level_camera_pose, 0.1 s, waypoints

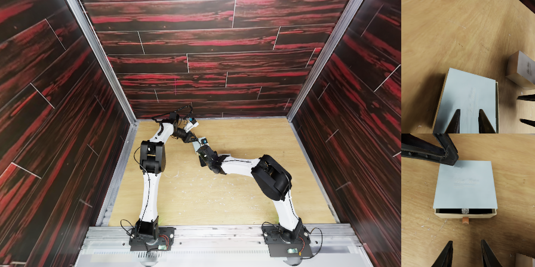R 8 840 517, -21 67 71, 95 -2 30, 34. L -50 818 621, 78 62 8, 39 -38 -84, 23. Camera 892, -2 78 63, 100 3 0
R502710379479567571595498530034 L487704405578562508539462416023

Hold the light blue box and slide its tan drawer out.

R501709381479565573596499529035 L487703405580560507537461416022
